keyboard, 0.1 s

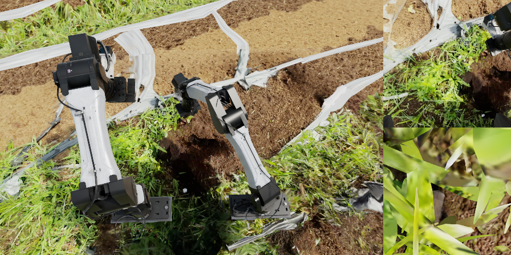R -14 949 603, -6 99 10, 90 1 44, 26. L -221 563 432, 0 87 49, 100 -1 2, 95. Camera 1237, 1 87 49, 100 -1 0

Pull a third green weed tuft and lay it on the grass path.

R> d7 r14 s5 x26
